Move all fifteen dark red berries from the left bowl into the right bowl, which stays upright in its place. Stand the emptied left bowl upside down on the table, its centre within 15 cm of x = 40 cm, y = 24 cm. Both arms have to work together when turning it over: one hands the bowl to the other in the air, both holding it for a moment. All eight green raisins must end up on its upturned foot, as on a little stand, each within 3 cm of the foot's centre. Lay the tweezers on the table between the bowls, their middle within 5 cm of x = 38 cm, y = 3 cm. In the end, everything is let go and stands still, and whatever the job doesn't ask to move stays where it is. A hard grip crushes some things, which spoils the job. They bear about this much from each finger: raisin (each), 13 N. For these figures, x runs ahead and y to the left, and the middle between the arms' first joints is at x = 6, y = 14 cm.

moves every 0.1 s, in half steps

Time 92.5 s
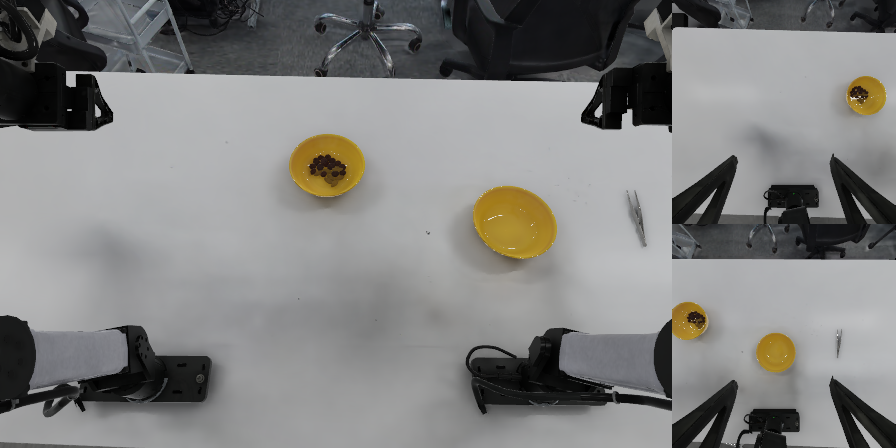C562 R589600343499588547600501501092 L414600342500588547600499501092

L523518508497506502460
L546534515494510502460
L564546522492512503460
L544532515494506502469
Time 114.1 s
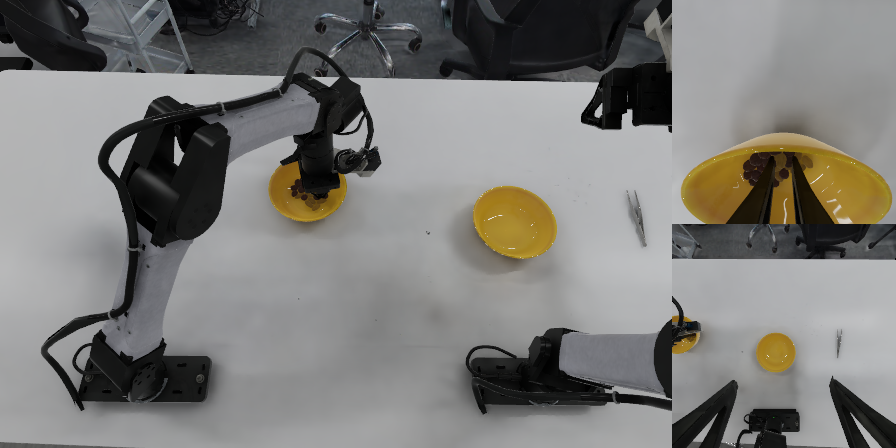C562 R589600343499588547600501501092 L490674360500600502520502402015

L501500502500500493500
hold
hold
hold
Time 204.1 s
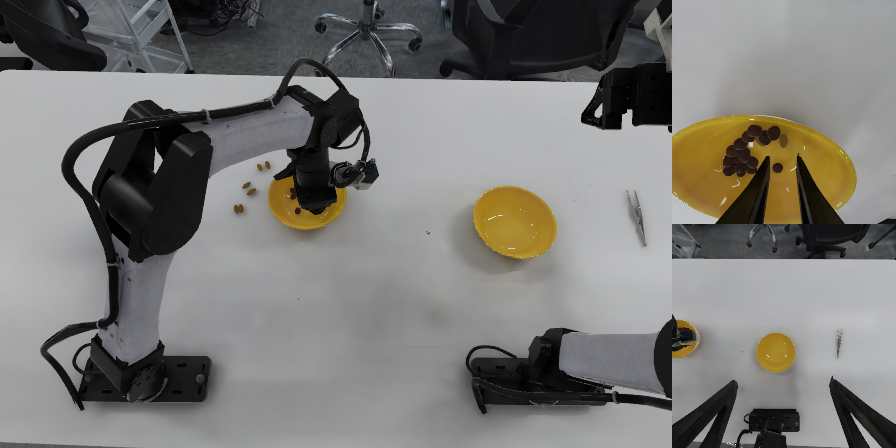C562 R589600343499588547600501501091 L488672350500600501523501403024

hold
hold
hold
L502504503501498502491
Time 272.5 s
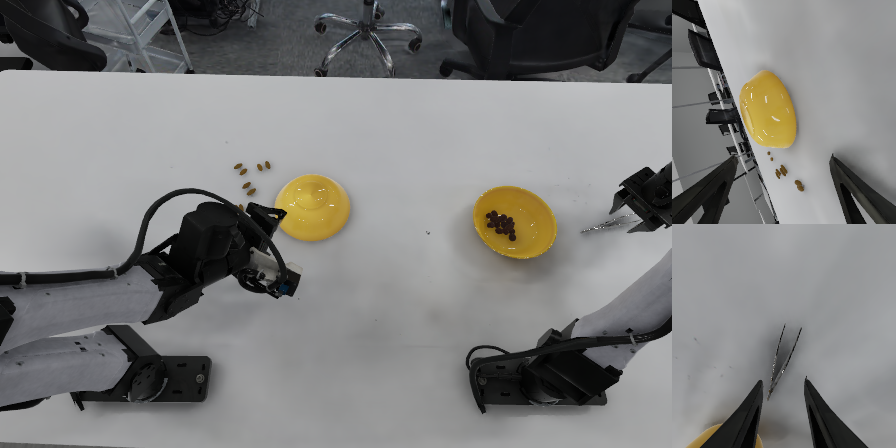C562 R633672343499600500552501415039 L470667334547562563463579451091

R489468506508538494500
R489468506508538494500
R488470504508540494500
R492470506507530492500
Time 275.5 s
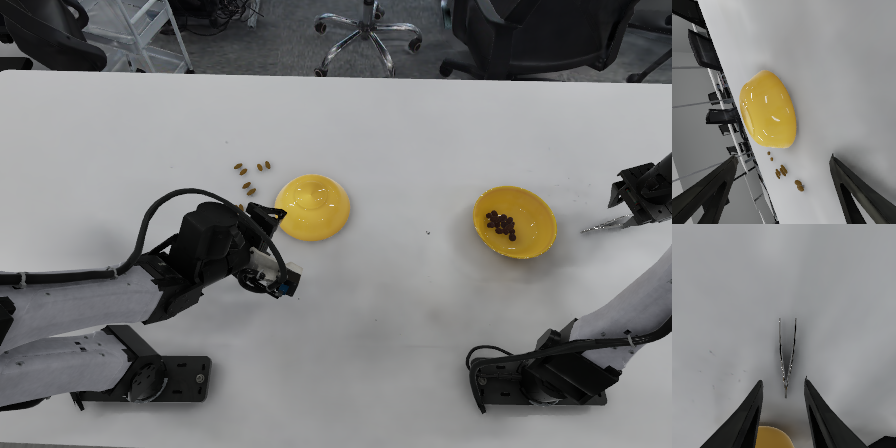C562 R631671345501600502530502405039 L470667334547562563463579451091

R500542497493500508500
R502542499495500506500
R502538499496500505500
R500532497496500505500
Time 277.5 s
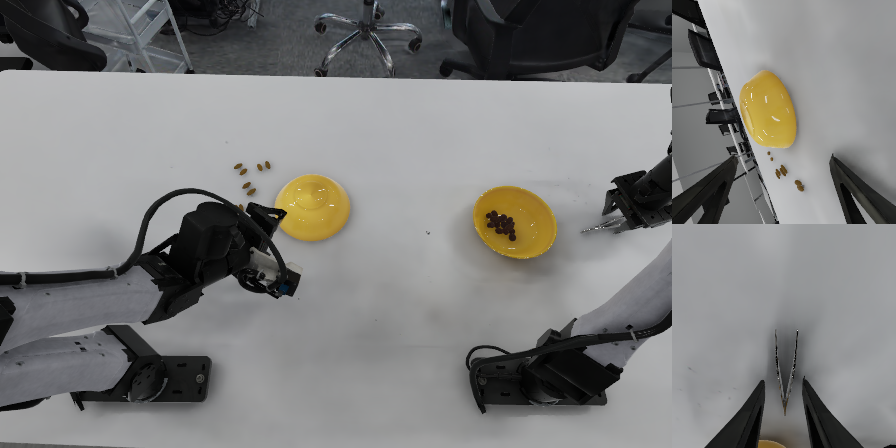C562 R631677345498600499530500405035 L470667334547562563463579451091

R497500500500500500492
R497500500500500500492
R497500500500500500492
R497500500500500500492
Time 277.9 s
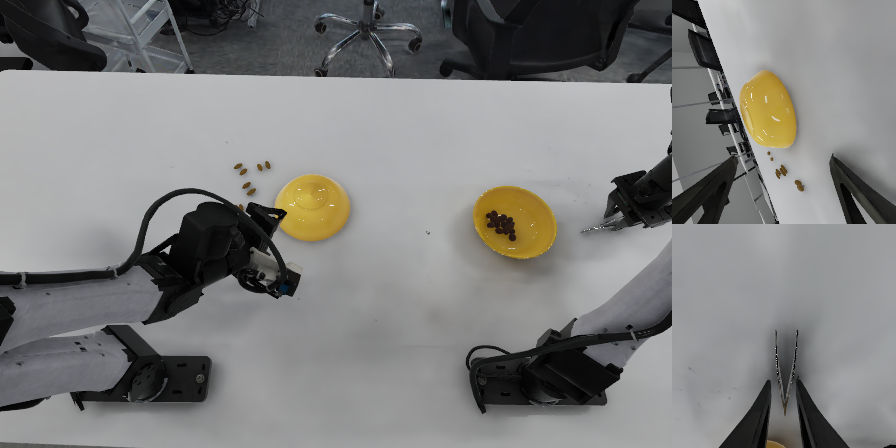C562 R631677345498600499530500405021 L470667334547562563463579451091

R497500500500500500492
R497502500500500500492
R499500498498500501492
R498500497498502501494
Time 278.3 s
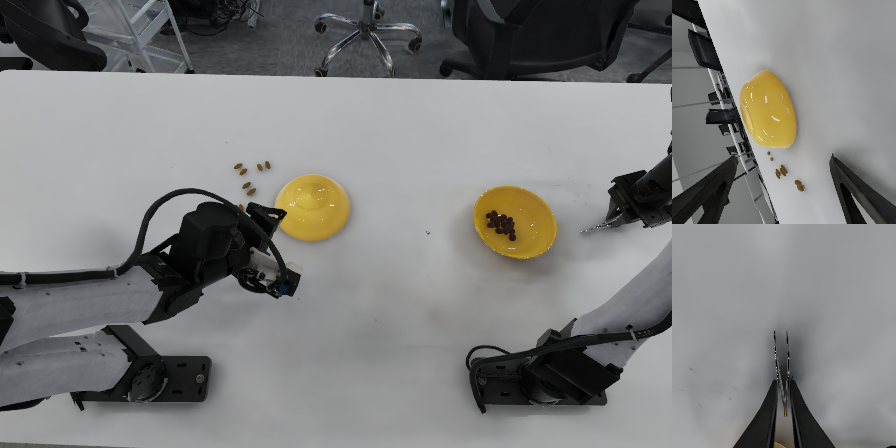C562 R632677345498600500530500405010 L470667334547562563463579451091

R498500497498502501495
R498500497498500501495
R499500498498500501495
R499500498500500500495
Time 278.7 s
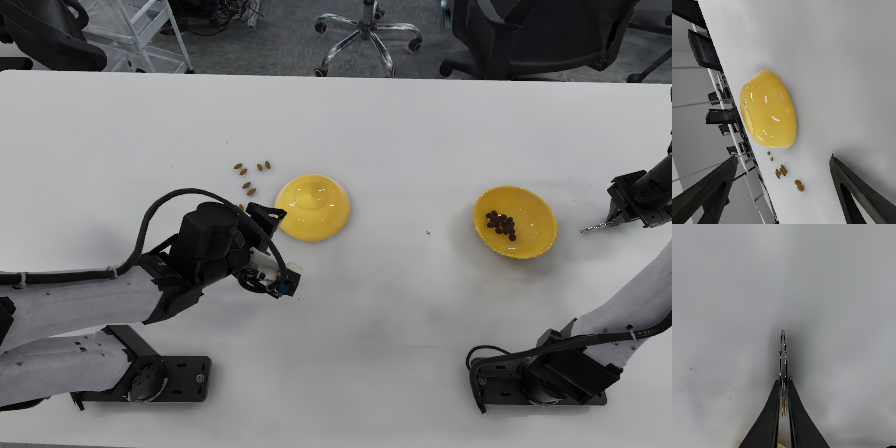C562 R632677345498600500530500405006 L470667334547562563463579451091

R500500500500500500495
R504470505508500494506
R508440511516500488500
R513410518522500483500
R518386524529500479500
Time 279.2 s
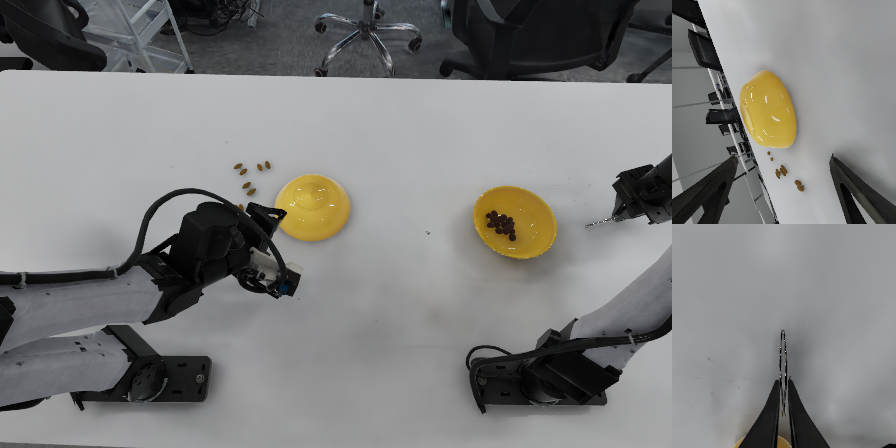C562 R632671346502600505530504405006 L470667334547562563463579451091

R514412519522500483500
R510446513514500489500
R505472506508500494500
R505476506506500495500
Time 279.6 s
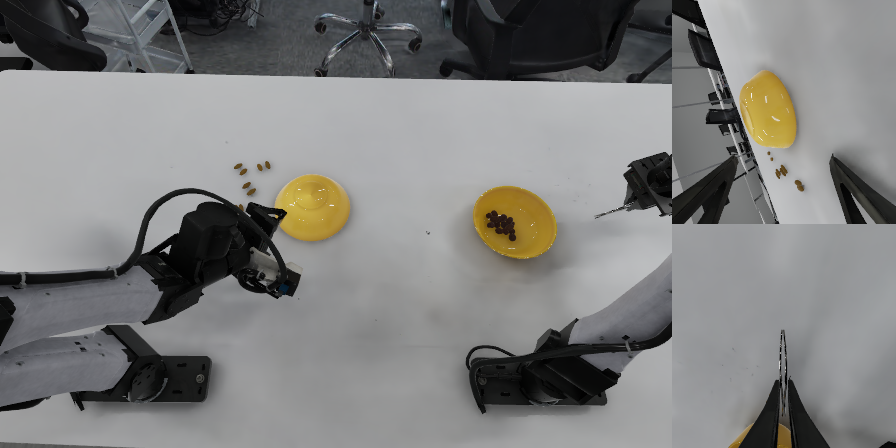C562 R633665348506599510531508405006 L470667334547562563463579451091

R505476506506500495500
R505476506506500495500
R505478506506500495500
R505482506505500496500
R504488505
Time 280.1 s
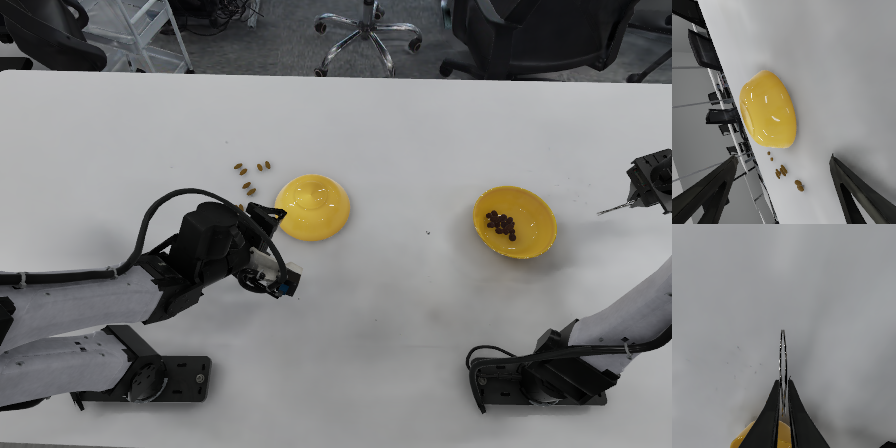C562 R634662348508599512531509405006 L470667334547562563463579451091

R502496503
R502496503
R502496503
R502496503
R502496503
R502496503
R502496503
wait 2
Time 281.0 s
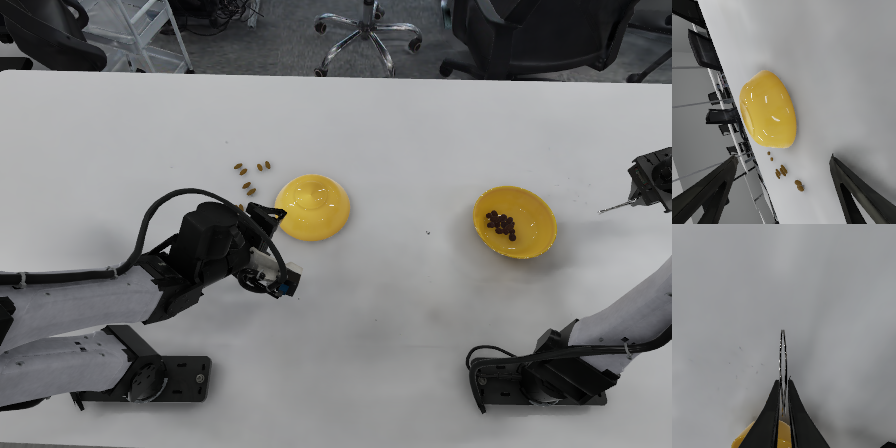C562 R634662348508599513531510405006 L470667334547562563463579451091

hold
hold
R471490501
R444480502
R421474501
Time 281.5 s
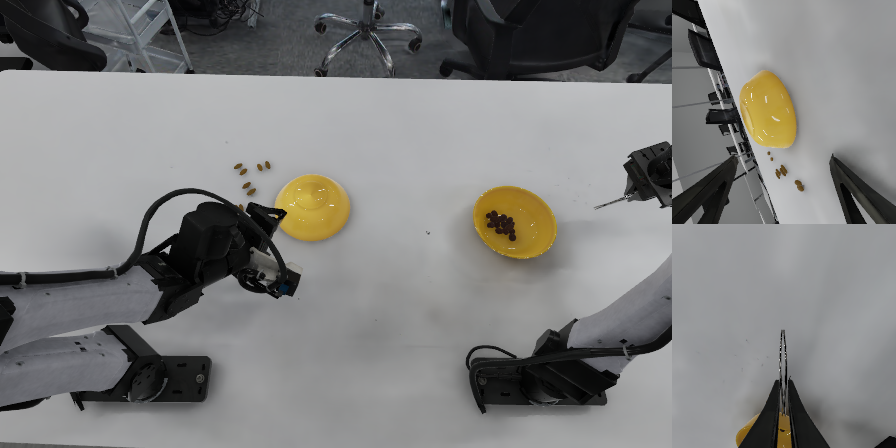C562 R631659349508599514532510406006 L470667334547562563463579451091

R435486493
R432506483492502503500
R427516479490498503500
R412514478490494503500
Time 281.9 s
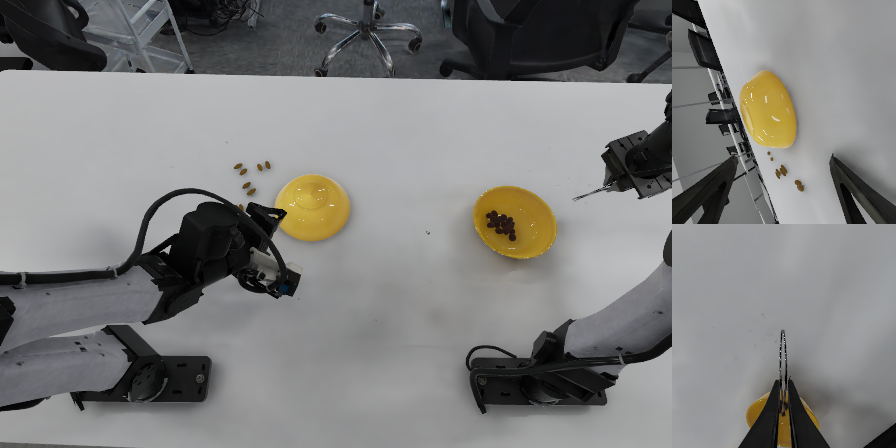C562 R617654351507598516536513408006 L470667334547562563463579451091

R436512481491496502500
R440516480492494499500
R432522479490488500500
R416524480488484501500
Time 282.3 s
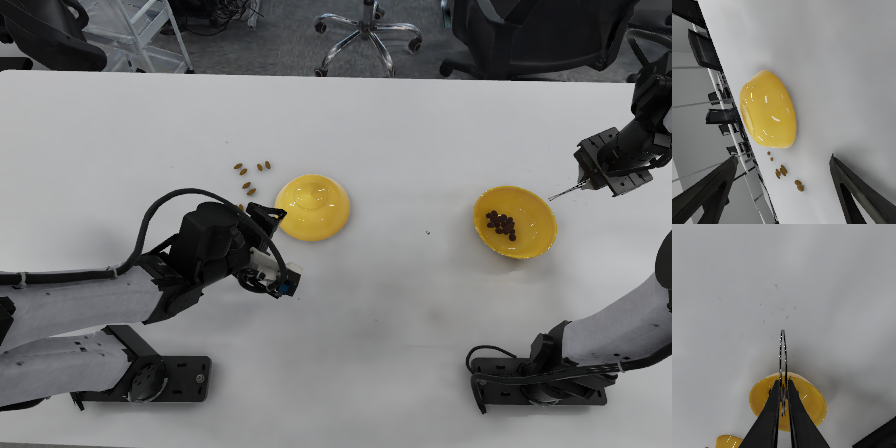C562 R605653352505598517543513411006 L470667334547562563463579451091

R438522481490488500500
R440524480490488500500
R432524479489486498500
R417524479489482498500
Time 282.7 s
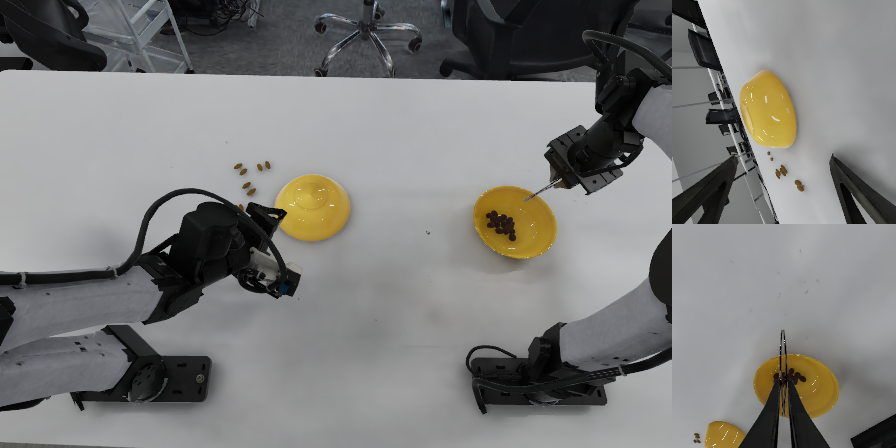C562 R595653352503599517551513415006 L470667334547562563463579451091

R439524478490488497500
R443524477490488497500
R438524477490486497500
R423524480489482498500
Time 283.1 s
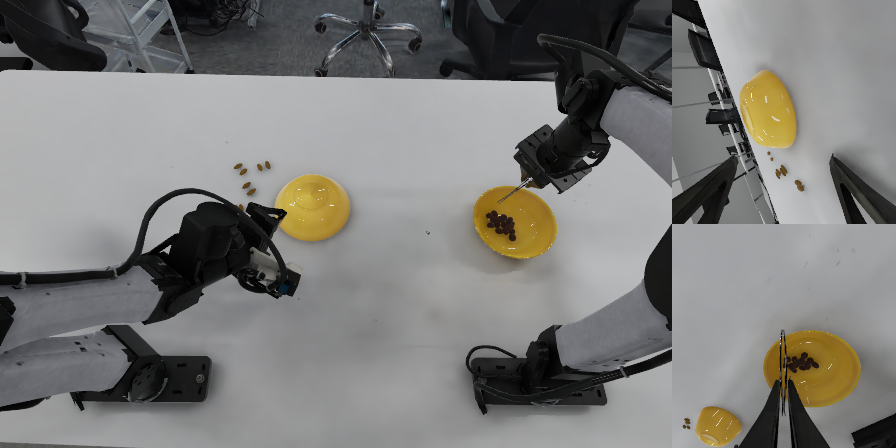C562 R583653353501599517560513421006 L470667334547562563463579451091

R446524478490488497500
R446522481490490497500
R438522484490486497500
R424522485490482497500
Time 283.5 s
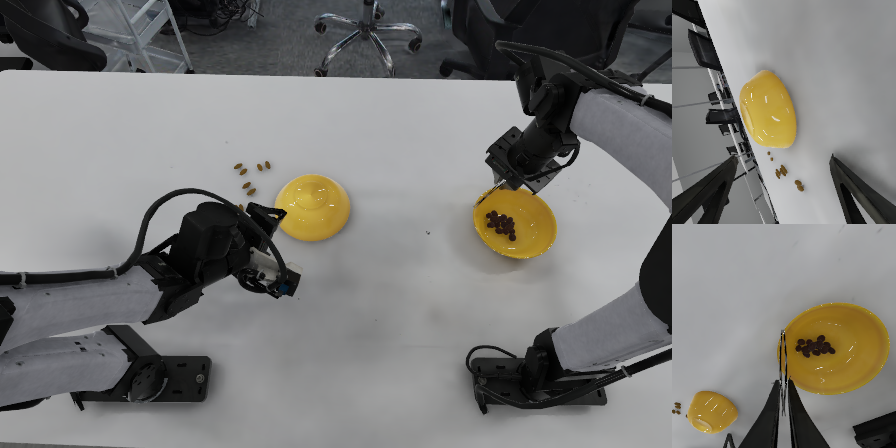C562 R571653352498599516568513428006 L470667334547562563463579451091

R447522489492488496500
R446522495492488496500
R439522498492486496500
R423522500492482496500
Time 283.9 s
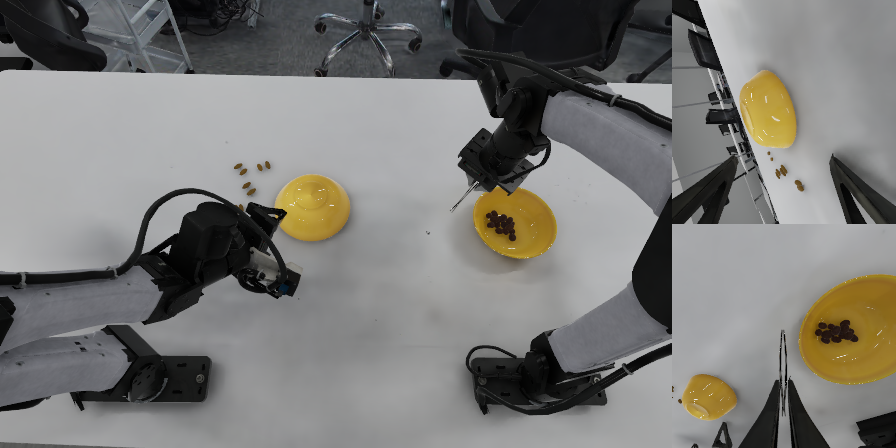C562 R557653351496599515577513437006 L470667334547562563463579451091

R444524499492488496500
R446524501492488496500
R437524499492486496500
R421524501492482496500
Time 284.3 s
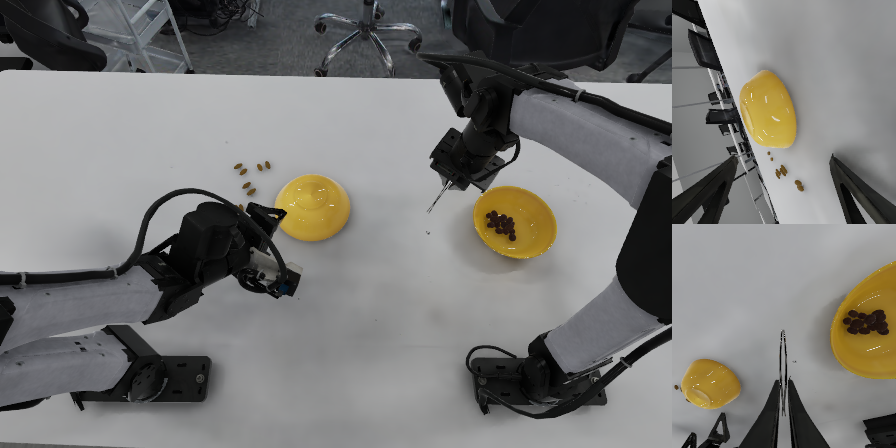C562 R546653351494599514583513445006 L470667334547562563463579451091

R442524499492486496500
R443530500491486494500
R437534499491486494500
R434538499491484494500
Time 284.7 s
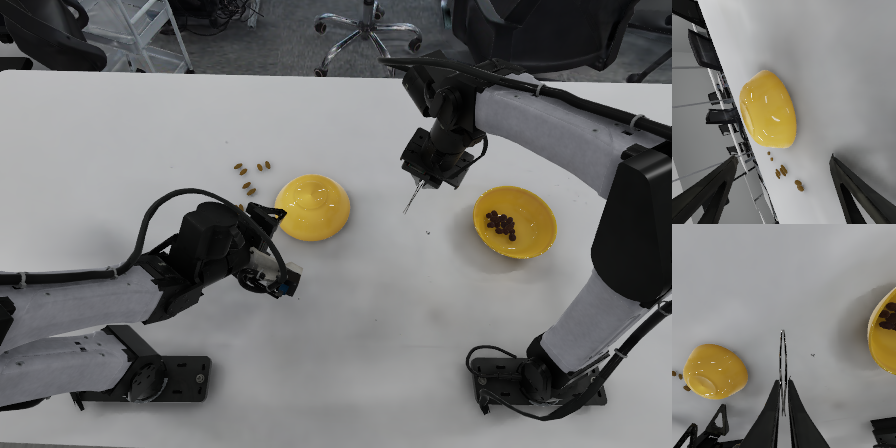C562 R536653352493599512587512453006 L470667334547562563463579451091

R448556497488488494500
R458570497486490491500
R472586496483494490500
R483588498486496491500
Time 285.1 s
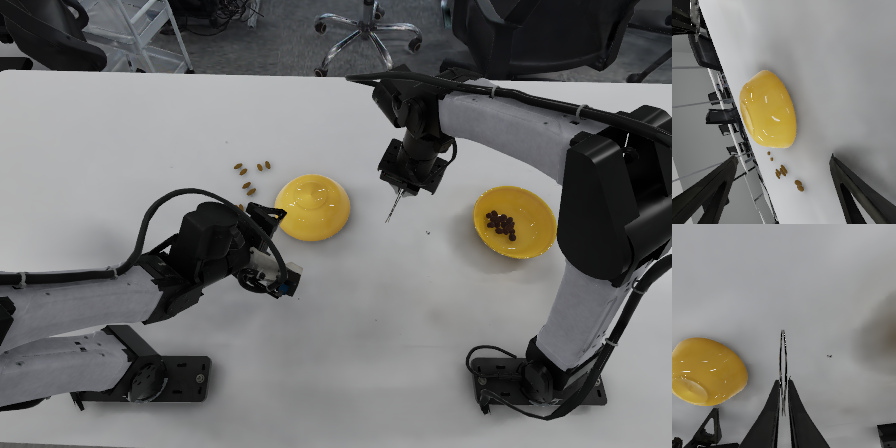C562 R528661351495600506591507459006 L470667334547562563463579451091

R493578498487500492500
R499558496490500493500
R501556492490500493500
R500556493490500493500
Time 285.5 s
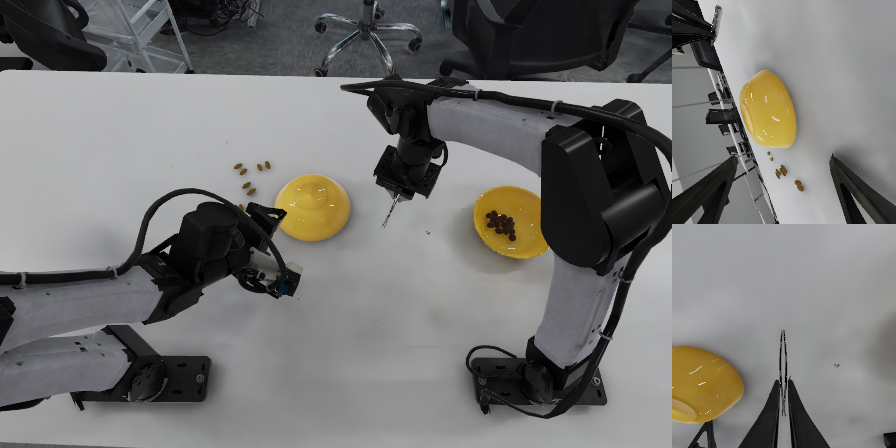C562 R527666352496600504591505459006 L470667334547562563463579451091

R501560492490500493500
R503558490490500493500
R502554489490500493500
R505554486488500491500
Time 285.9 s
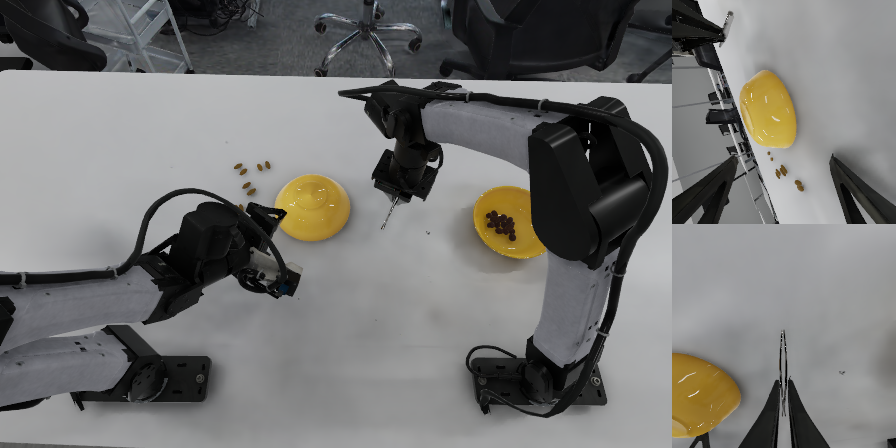C562 R527670352497600503591504459006 L470667334547562563463579451091

R505556486490500493500
R504554489490500493500
R505546486490500493500
R506544485490500493500
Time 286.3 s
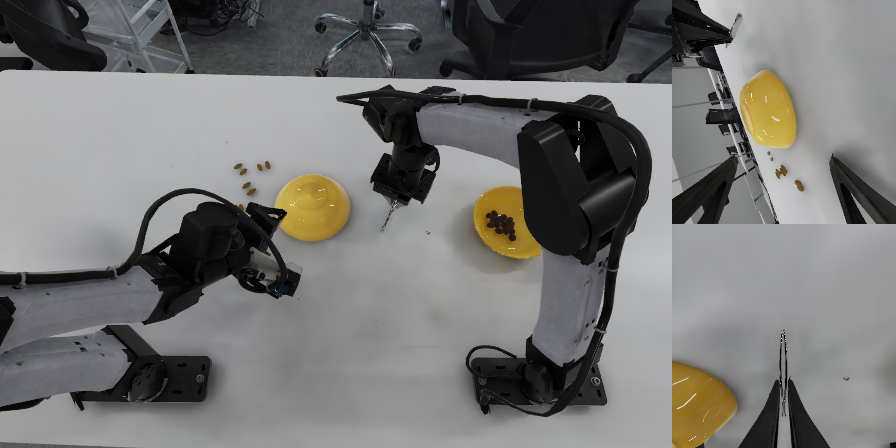C562 R527673352498600501591502459006 L470667334547562563463579451091

R505536486491500494500
R503534488492500496500
R503534488492500496500
R506534488492500493500
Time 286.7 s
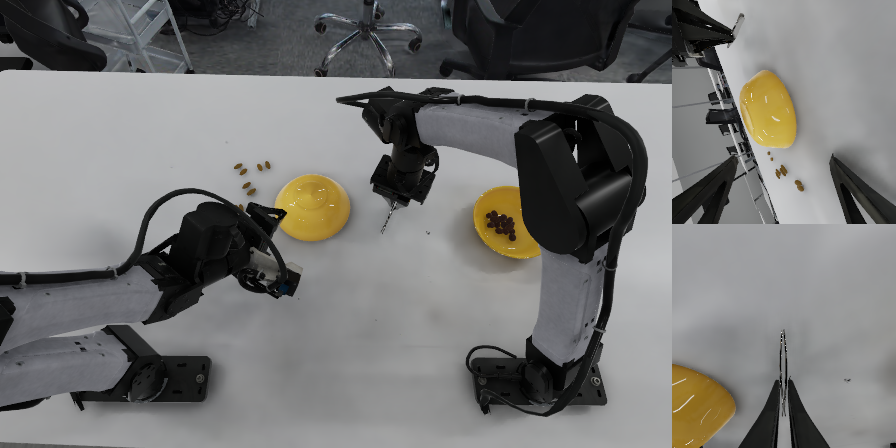C562 R527674352499600500591501459006 L470667334547562563463579451091

R504530489494500495500
R504520492
R504510495
R505508494
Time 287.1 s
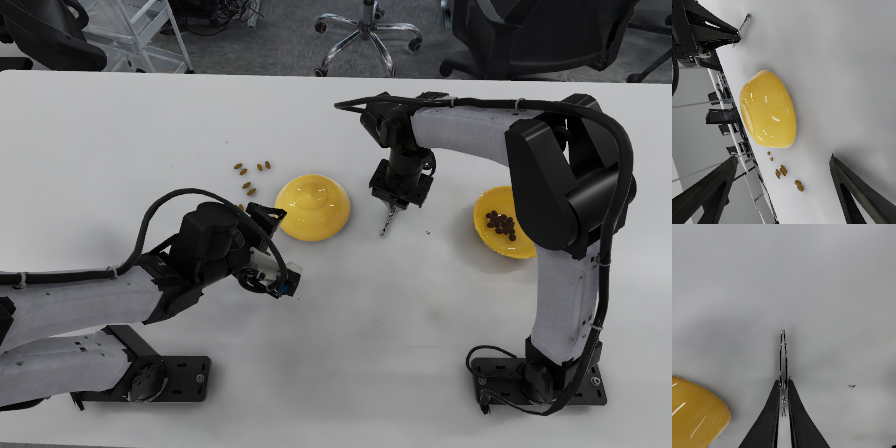C562 R527676352500600498591499459006 L470667334547562563463579451091

R505508494
R505506494
R504504495
R504504495
R504504495
R504504495
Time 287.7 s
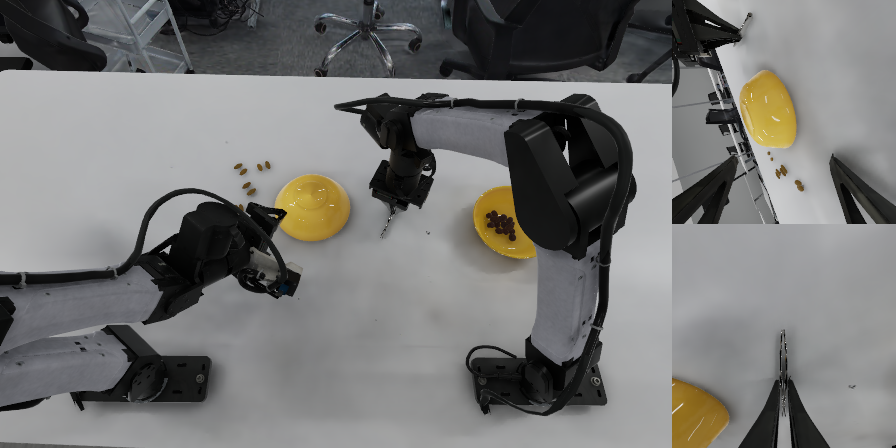C562 R527677351500600498591499459006 L470667334547562563463579451091

R504504495499500498529 L493474490
R504504495499500498529 L487446482
R502500499499500498515 L494432492505500496500
R496468511508500504500 L501432504508496491460
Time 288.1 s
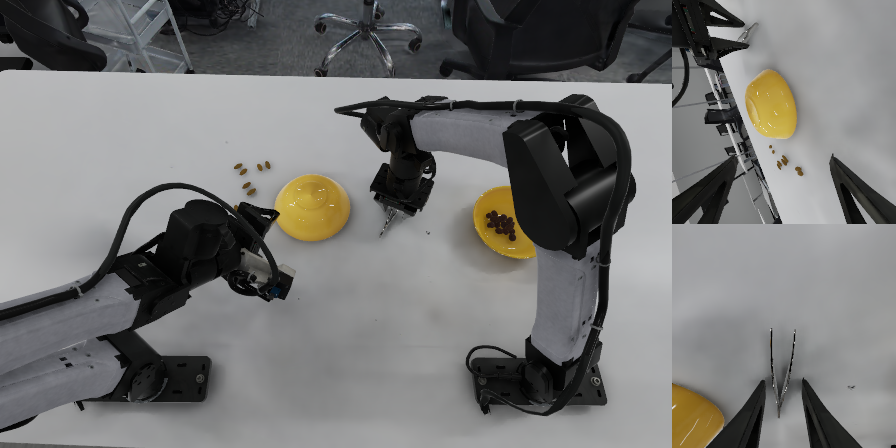C562 R527678350501600497591498459034 L468662330546564562462577449091

R493438518517500510500 L496452501501492494460
R490410523524500515500 L490458497498490494474
R490412523524500515500 L496464505501490494492
R506404518524496512500 L496470511501484492500
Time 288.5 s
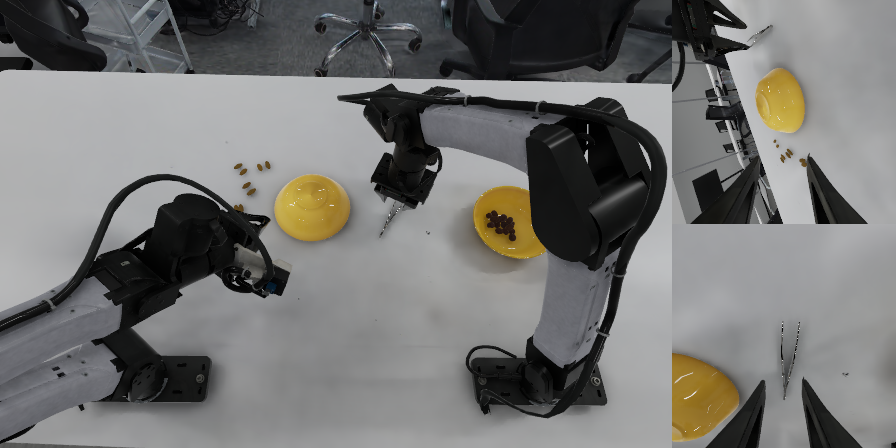C562 R526670352496600504591505459034 L467656329546563563466578447045

R524408512522494506500 L493482510494478492500
R533404508522492506500 L490482510493476490500
R551404505521490502500 L492480513494472489500
R566410501520488497500 L494482515493472488500
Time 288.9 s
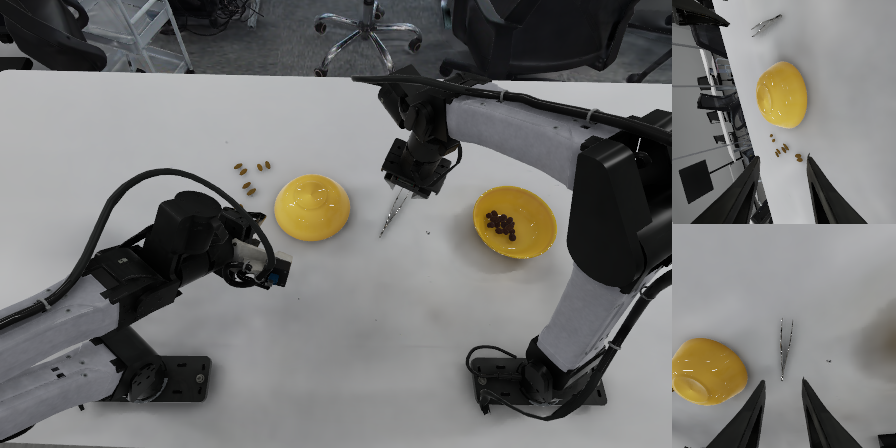C562 R530658352493599512592511462034 L466654330542564564475576440045

R573414498521484494500 L492484516493470488500
R553432501516486495500 L492488513494476492500
R554432499516484495500 L492494513492476493500
R559432496515484494500 L492496513491472492500
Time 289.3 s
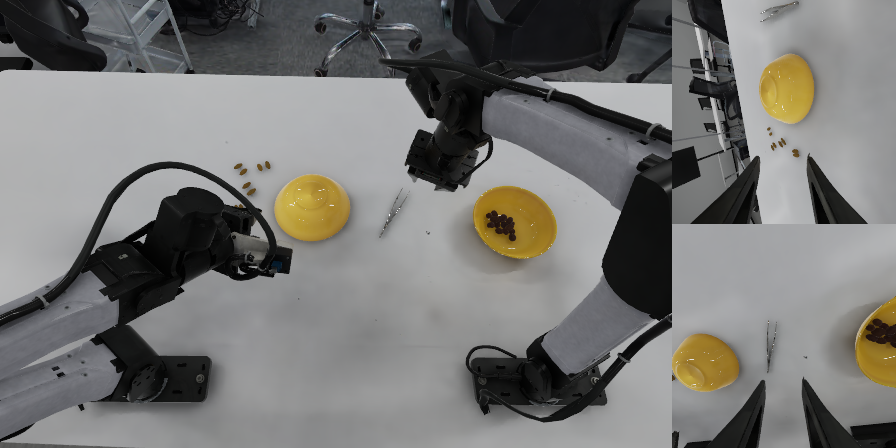C562 R539650351495599516594510467034 L465653331537565566486575435045

R571420495518484494500 L492494513490470490500
R553430498516486495500 L494494512494476492500
R554432495516484495500 L494494515493474490500
R560432493515484494500 L494496515493472490500
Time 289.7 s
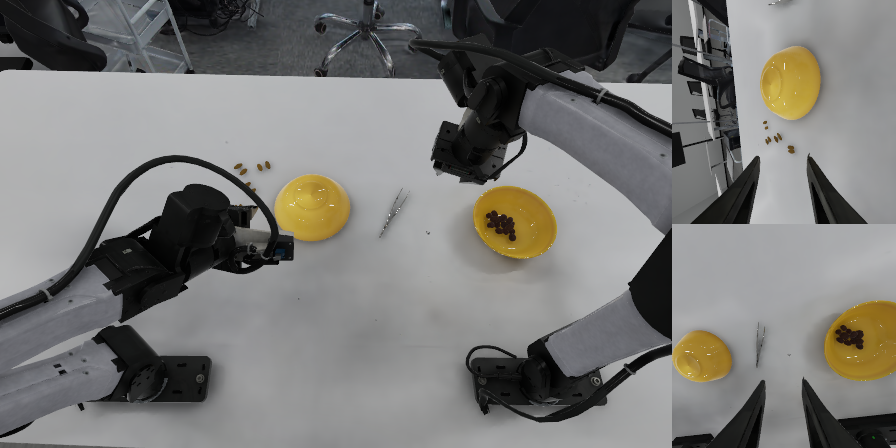C562 R547642349497598520596509472034 L464653333532567567498571430045

R570420493520482493500 L492496516492468489500
R553430498519484496500 L494496512494474492500
R552428496519484496500 L492496513494474492500
R556424495518484494500 L492496513491472492500
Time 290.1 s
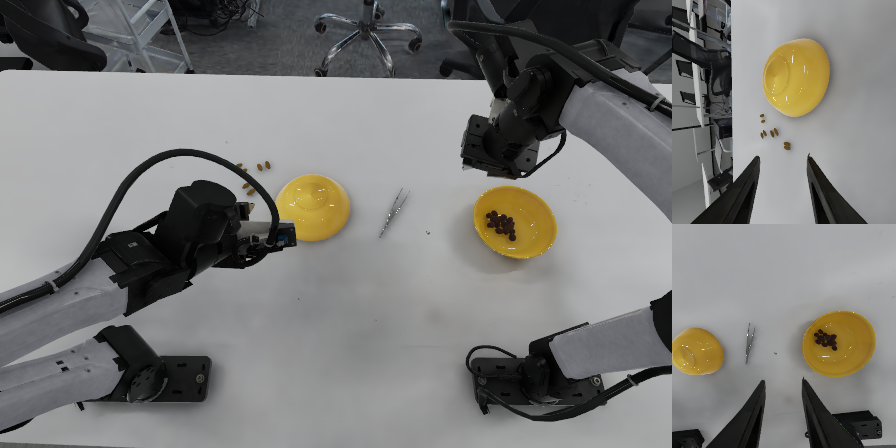C562 R555636348498597524597508477034 L463653334527568568509568428045

R566412495521482494500 L492496516490468490500
R547416503522484496500 L495496514494474492500
R544414502525482496500 L494496515496474491500
R550412497522480496500 L492498513493472490500
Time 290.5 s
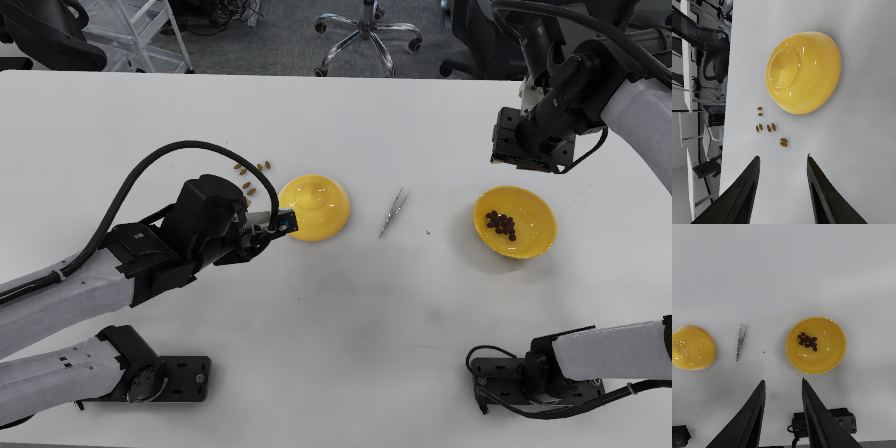C562 R565628346500596528598505482034 L462654335521571567523563426045

R564402495524480495500 L492498516492470489500
R542414499523482498500 L494496515494474492500
R538416497523480498500 L491496514494474492500
R544414492520480497500 L489496516493470490500
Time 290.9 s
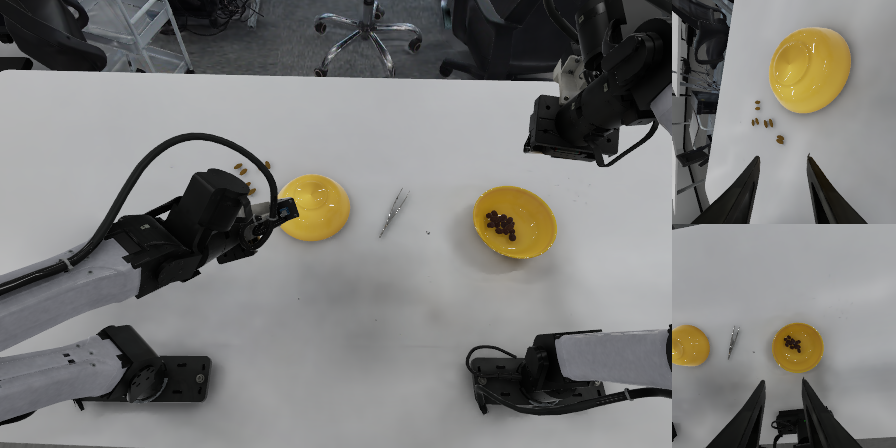C562 R574620346501595533599503487034 L461654336516574566534558426045

R557404490523480498500 L489496518492468489500
R540416493523480498500 L492496516494474492500
R536416491523478498500 L489498516494472492500
R539414489522476496500 L485498516494470492500
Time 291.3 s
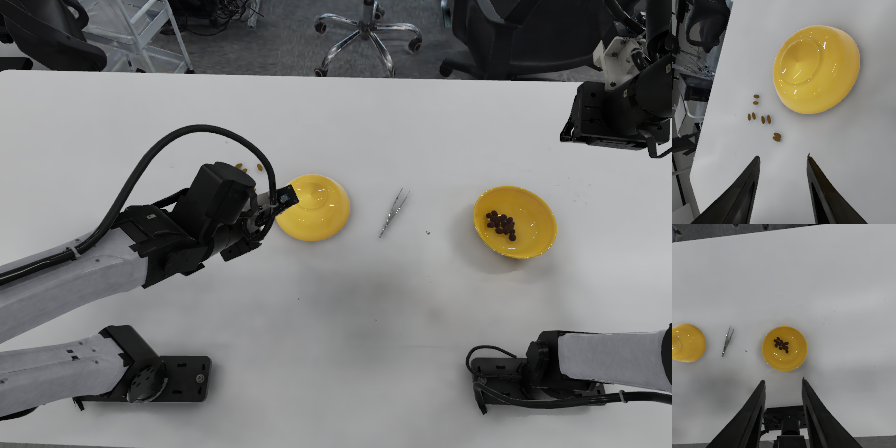C562 R582612345501593537600502491034 L461654337513576564544553428045

R550406487525478494500 L484498519491466492500
R534424492522478496500 L486496518495472494500
R511448494518480497500 L487498520493466490500
R496464498513484500500 L483500520489458488500
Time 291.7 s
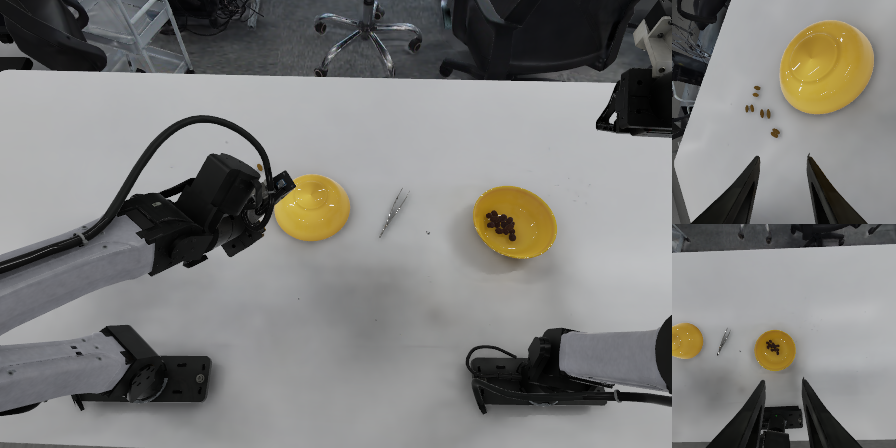C562 R589604344501590543600500497034 L460654338507580560558545432045

R493468498510488500500 L482500526486452485500
R495468496510492500500 L482498526487448482500
R496470498510494500500 L482498526486446481500
R497472500511496502500 L484500525486446481500
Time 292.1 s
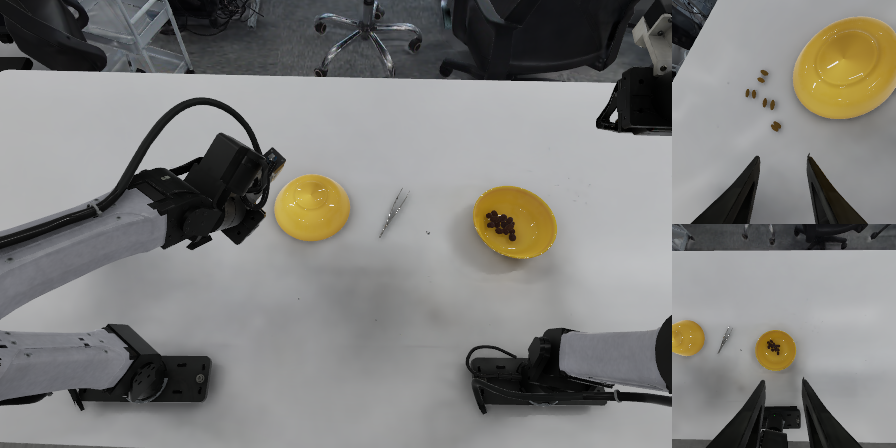C562 R589603343500590544600500500034 L457655341499585553576535445045

R499476498508496501500 L488502524486448481500
R498482497507498500500 L488504521484448479500
R498488497 L488504521484448479500
R498492497 L488504521484448479500
